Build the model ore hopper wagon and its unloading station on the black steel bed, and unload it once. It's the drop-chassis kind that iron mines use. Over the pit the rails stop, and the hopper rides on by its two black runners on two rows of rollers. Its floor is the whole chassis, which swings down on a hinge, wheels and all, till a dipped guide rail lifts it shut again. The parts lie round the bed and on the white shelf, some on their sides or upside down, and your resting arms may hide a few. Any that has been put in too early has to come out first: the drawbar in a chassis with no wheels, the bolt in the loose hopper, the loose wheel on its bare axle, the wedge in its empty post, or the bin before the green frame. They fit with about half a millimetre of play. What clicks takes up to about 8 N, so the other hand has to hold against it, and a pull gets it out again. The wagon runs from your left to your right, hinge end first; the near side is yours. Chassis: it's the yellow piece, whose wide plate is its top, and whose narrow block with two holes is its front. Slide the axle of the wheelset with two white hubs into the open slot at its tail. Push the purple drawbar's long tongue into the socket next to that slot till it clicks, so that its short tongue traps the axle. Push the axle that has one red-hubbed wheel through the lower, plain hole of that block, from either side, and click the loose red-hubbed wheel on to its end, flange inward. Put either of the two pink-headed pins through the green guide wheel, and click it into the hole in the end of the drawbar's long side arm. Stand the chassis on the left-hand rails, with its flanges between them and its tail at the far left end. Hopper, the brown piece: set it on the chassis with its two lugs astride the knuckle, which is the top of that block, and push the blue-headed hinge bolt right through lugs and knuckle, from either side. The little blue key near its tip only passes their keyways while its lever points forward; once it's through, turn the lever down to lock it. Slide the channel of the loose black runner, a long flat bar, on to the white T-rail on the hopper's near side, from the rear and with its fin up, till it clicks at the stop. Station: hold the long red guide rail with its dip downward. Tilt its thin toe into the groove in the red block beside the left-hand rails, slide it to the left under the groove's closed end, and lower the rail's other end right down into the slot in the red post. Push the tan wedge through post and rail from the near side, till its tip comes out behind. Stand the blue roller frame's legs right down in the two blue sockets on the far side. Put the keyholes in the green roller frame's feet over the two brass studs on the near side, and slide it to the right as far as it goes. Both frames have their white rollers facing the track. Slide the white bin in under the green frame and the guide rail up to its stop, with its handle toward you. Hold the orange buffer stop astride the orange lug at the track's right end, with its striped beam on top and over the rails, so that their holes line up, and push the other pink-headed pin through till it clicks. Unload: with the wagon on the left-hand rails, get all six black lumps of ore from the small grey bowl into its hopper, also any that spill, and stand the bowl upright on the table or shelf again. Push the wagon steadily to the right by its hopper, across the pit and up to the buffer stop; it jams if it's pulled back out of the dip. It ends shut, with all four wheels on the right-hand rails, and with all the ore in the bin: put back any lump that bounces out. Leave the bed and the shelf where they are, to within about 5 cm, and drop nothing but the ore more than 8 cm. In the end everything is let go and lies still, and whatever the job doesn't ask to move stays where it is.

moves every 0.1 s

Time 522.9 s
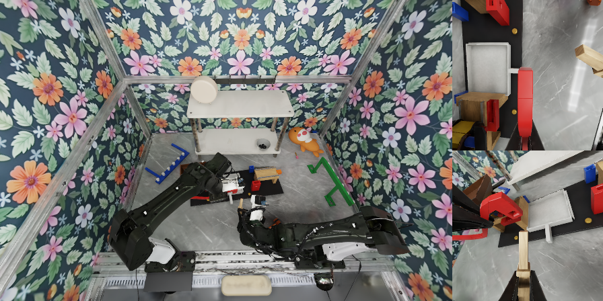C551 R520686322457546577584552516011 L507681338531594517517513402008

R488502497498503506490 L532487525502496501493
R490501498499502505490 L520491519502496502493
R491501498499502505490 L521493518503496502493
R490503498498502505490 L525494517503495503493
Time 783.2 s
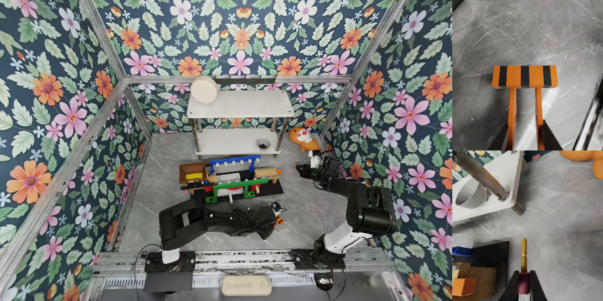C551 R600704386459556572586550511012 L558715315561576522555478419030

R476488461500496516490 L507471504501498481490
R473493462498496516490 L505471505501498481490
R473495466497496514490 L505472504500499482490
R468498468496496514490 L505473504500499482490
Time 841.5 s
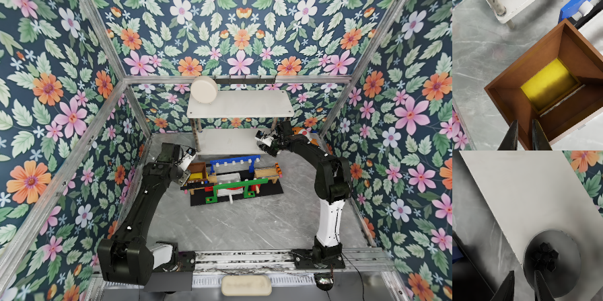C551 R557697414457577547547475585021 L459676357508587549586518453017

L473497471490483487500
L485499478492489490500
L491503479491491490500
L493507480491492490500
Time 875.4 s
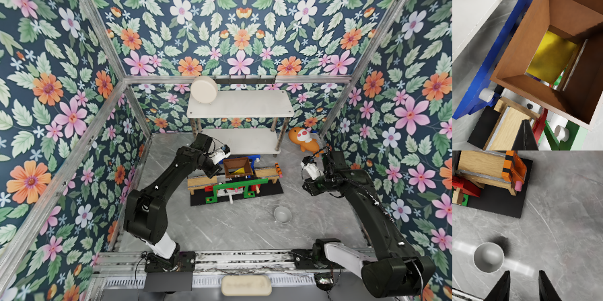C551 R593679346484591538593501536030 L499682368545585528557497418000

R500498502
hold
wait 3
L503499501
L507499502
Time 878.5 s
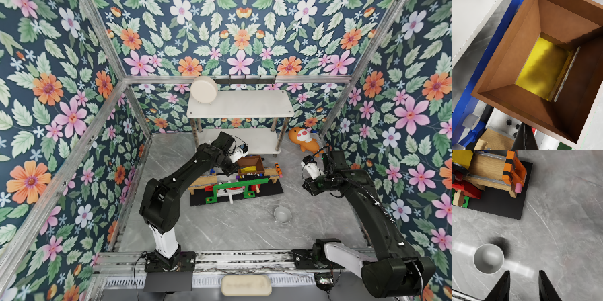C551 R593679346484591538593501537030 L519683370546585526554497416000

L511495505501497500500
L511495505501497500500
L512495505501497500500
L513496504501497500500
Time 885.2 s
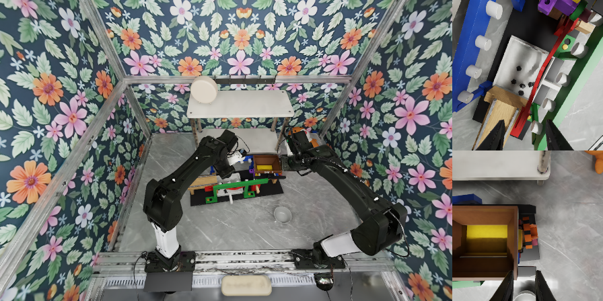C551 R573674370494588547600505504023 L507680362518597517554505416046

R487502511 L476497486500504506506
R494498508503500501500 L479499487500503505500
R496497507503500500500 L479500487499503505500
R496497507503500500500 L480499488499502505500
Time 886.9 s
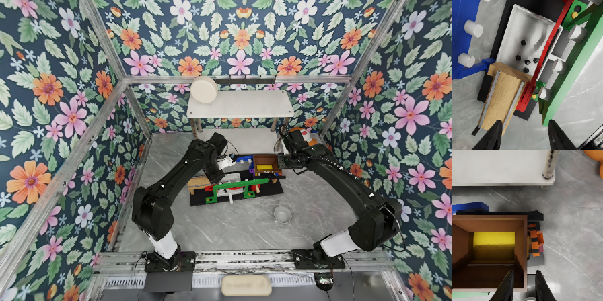C551 R570674372493587549600505504023 L496680357512598516552508415049

L499500497
hold
hold
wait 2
R498503510502500502500
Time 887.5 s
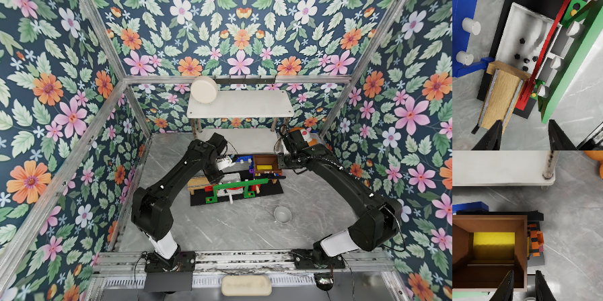C551 R570674373493587549600506504023 L495680356512598515551507415049

R496505519504499503500
R496505520504499503500
R497510517503499502500
R500513513
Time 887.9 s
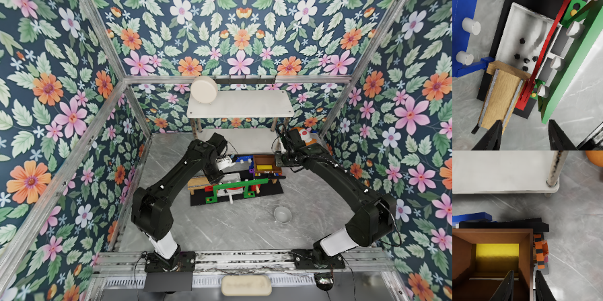C551 R568675377492585552600507504023 L495680356512598515551507415049

R502513509
R503515505498499500500
R504514502497499499500
R504514500496499499500
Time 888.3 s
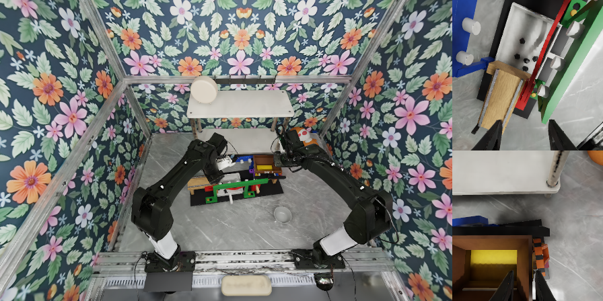C551 R569678379492586551600507503023 L495680356512598515551507415049

R504514498496499499500
R504511498497499499500
R503511495497499499500
R502511494
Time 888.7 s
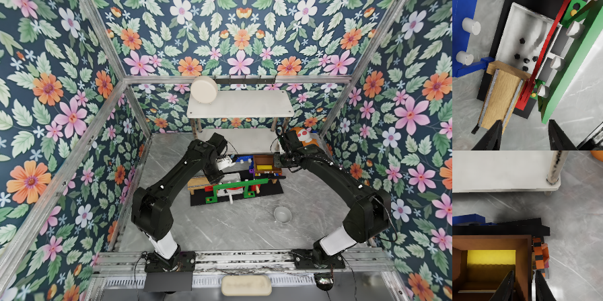C551 R569680379493587550600506503023 L495680356512598515551507415049

R502511494
R502508496
R502504498
R502503499
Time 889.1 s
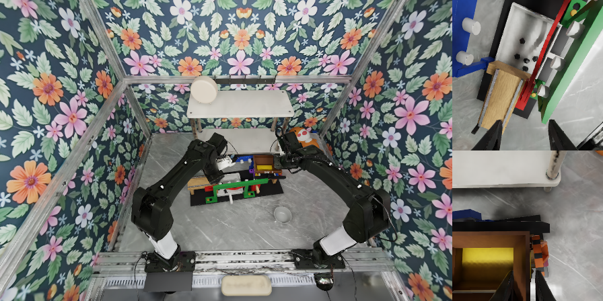C551 R569682378493587548600506503023 L495680356512598515551507415049

R502503498
R502502498
R501501498
hold
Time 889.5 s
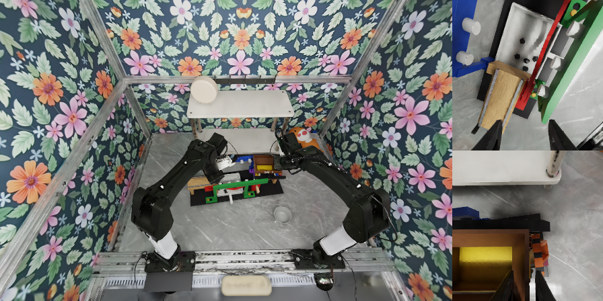C551 R569683377494588548600506503023 L495680356512598515551507415049

R500498499
R500497500
R500497500
R500497500
R501497500
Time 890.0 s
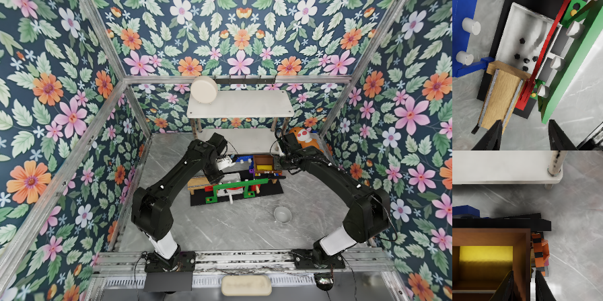C551 R569683377493588547600506504023 L495680356512598515551507415049

R501497500501500501477
R501497500501500501477
R500499500500500500493
hold
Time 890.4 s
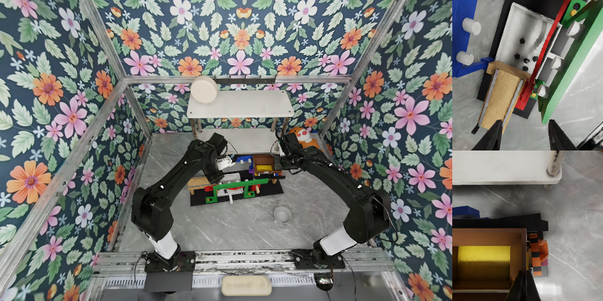C551 R569683377493588548600506504004 L495680356512598515551507415049

hold
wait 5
R503498499500501497497
R505497498499502493497
R504496498499502492497
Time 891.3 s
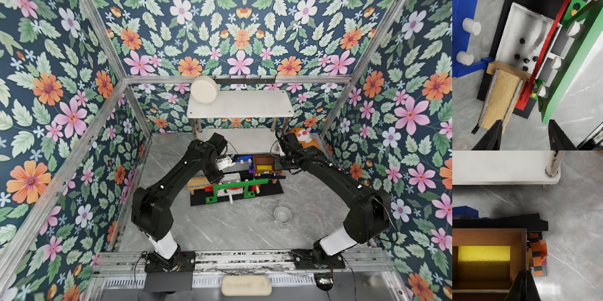C551 R570683377494588548600504504004 L495680356512598515551507415049

R502494498500502491497
R499494500500501493497
R497494501500501494497
R496495502500501496497
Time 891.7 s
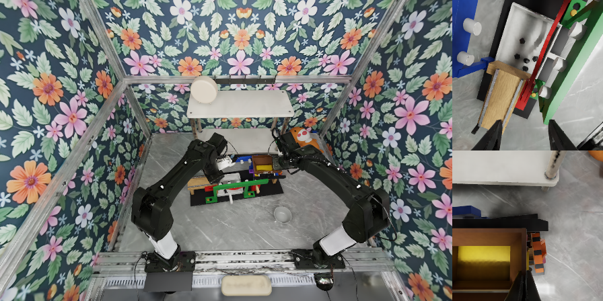C551 R569681377499587548600499505004 L495680356512598515551507415049

R497496505500498498497
R498497507500495499497
R497497508500494499497
R495497509500492500497
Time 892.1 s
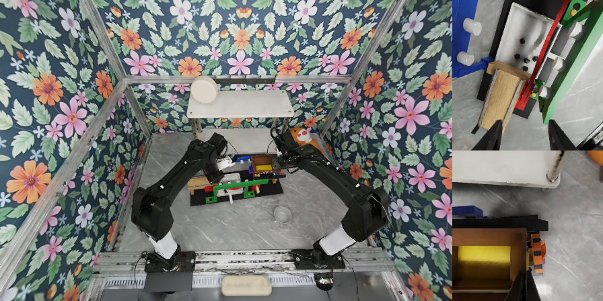C551 R568681377499588548600497508004 L495680356512598515551507415049

R497498509500492500497
R498498510500493500497
R498498508501494500497
R497498507501496500497
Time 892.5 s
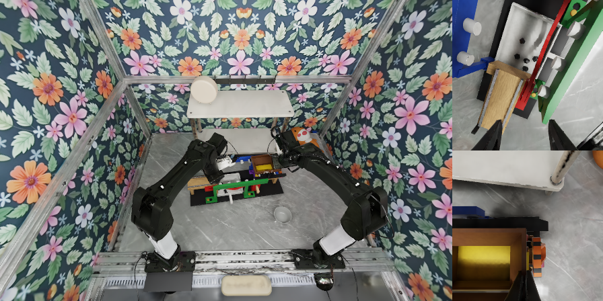C551 R568681378496588548599497513004 L495680356511598515551507415049

R497498506
R497498505
R498498505
R498498505
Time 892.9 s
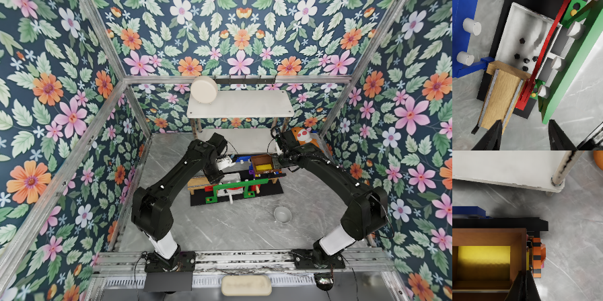C551 R568681379496588548599497514004 L495680356511598515551507415049

R498498505
R498498504
R499498504
R499498503
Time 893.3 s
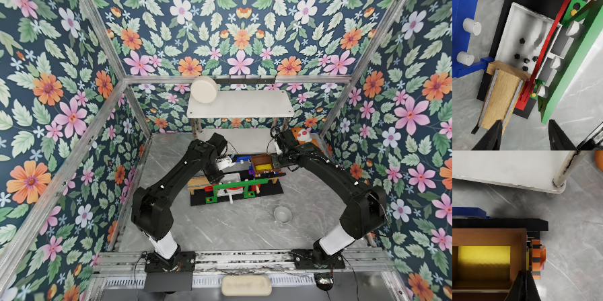C551 R568681379496588548599496516004 L495680356511598515551507415049

R499497502
R500497502
R500497502
R500498502
R499499501
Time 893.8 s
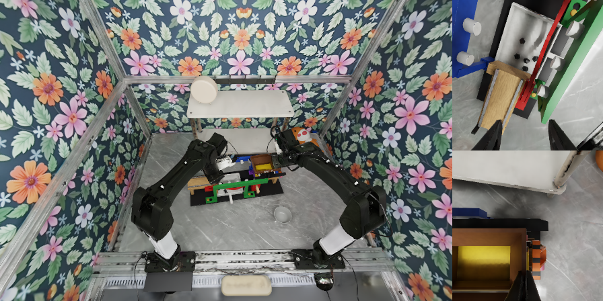C551 R568681379495588548599497516004 L495680356511598515551507415049

R499499501
hold
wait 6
R500500502
R500500502
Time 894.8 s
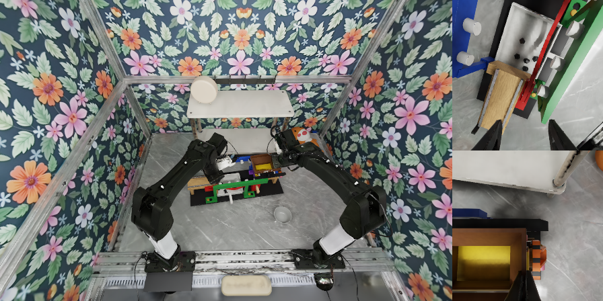C551 R568681380495588548599497515004 L495680356511598515551507415049

R501501502500500502497
R501503502
R502504502500500503497
R503505501500500504497
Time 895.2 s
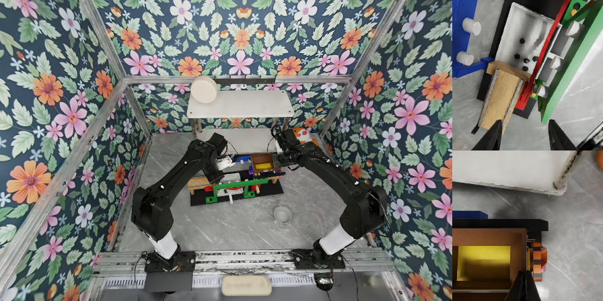C551 R568680380493587548599499515004 L495680356511598515551507415049

R504507500499500504497
R504508500499500503497
R503506499
R503505499
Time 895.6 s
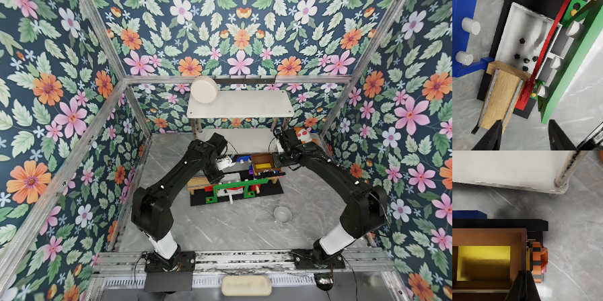C551 R568681380491588547599502515004 L495680356511598515551507415049

R503505499
R503504499
R503504499
R502503500
